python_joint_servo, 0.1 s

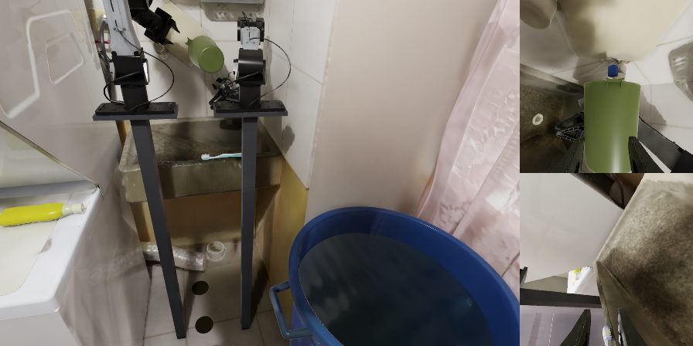R joints -8 168 108 -74 -64 -75, 365 -53 131, -19 93 -32, 51 -19 -84, 27. L joints 2 81 40 6 33 -49, 379 74 387, 70 -52 -48, 16 -55 82, 43. Camera -805 -38 550, 83 -16 -54, -17 -99 4
right.servo_j([-0.135, 2.934, 1.880, -1.292, -1.110, -1.310])
right.gripper.move(0.027)
left.servo_j([0.027, 1.407, 0.693, 0.099, 0.572, -0.855])
left.gripper.move(0.043)

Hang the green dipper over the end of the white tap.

right.gripper.move(0.028)
left.servo_j([0.035, 1.364, 0.652, 0.087, 0.587, -0.826])
left.gripper.move(0.044)
